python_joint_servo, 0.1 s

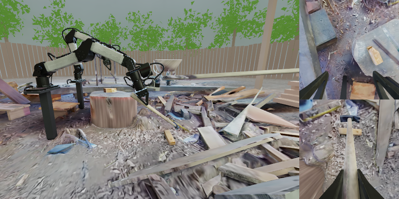R joints -10 163 139 -45 -5 -12, 598 -364 205, 36 2 -93, 5 -100 0, 29. L joints -1 81 58 -48 0 -7, 307 266 396, 34 -1 -94, 11 -99 5, 93. Camera 523 -1158 404, 12 97 -22, 99 -12 0
right.servo_j([-0.176, 2.842, 2.419, -0.784, -0.084, -0.212])
right.gripper.move(0.029)
left.servo_j([-0.015, 1.406, 1.018, -0.842, 0.002, -0.127])
left.gripper.move(0.093)

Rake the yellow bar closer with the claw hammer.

right.servo_j([-0.172, 2.929, 2.422, -0.699, -0.079, -0.201])
right.gripper.move(0.000)
left.gripper.move(0.094)
